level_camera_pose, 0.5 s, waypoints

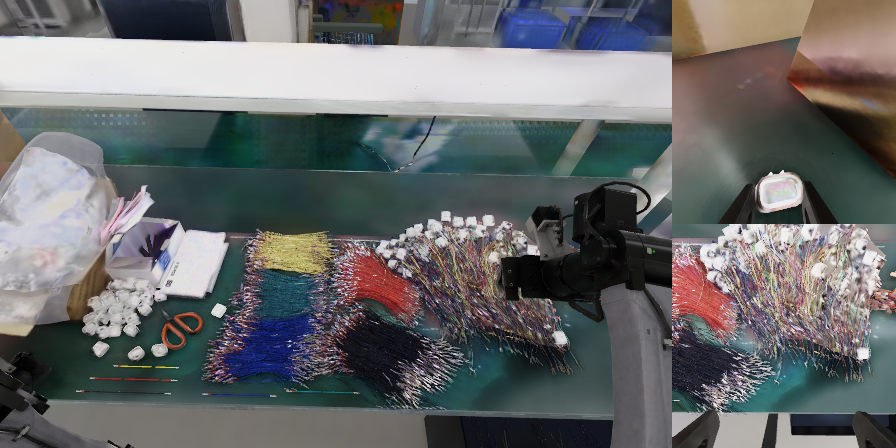R 344 517 339, 2 89 46, 100 -1 -3, 92. L -692 799 304, -56 47 68, 66 -24 71, 33. Camera 820, 1 74 68, 100 -2 0
R586629335502589546600499497092 L327700326444547568566476571033

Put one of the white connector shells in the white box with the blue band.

L339687316452553571583500556030
